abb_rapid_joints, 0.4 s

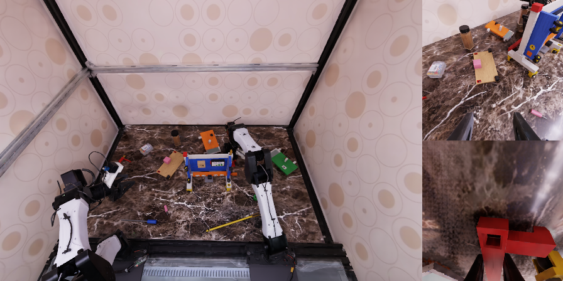R joints 15 146 130 -74 -15 100, 460 -137 18, -8 24 -97, -99 -8 6, 20. L joints 33 53 42 -52 56 59, 234 294 199, 68 -55 -49, -63 -78 0, 47. Camera -121 -72 885, 64 2 -77, 2 -100 -1
T_ROB_R: MoveAbsJ [15.1,146.4,129.6,-74.0,-14.9,100.2], vmax, fine, tool0;
T_ROB_R: g_MoveTo 20.3;
T_ROB_L: MoveAbsJ [33.3,53.1,42.4,-52.4,56.1,59.1], vmax, fine, tool0;
T_ROB_L: g_MoveTo 46.8;

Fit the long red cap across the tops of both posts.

T_ROB_R: MoveAbsJ [15.1,146.4,130.3,-74.4,-14.8,100.2], vmax, fine, tool0;
T_ROB_R: g_MoveTo 0.0;
T_ROB_L: g_MoveTo 46.9;
